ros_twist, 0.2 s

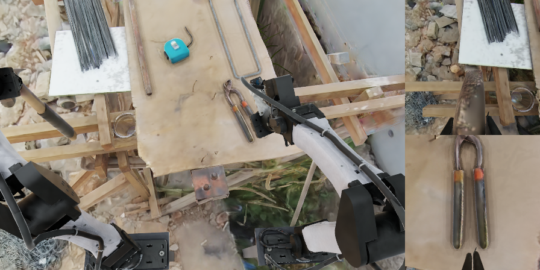R 340 -146 101, 44 13 -89, 36 -93 4, 0. L 390 472 270, 62 7 -79, 12 -99 1, 27. Camera -22 23 872, 39 0 -92, -4 -100 -1

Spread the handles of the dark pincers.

right_twist: {linear: {x: -0.001, y: -0.005, z: 0.003}, angular: {x: -0.03, y: -0.01, z: -0.01}}
right_gripper: {position: 0.000}
left_twist: {linear: {x: 0.000, y: 0.003, z: 0.000}, angular: {x: 0.00, y: 0.00, z: 0.00}}
left_gripper: {position: 0.000}
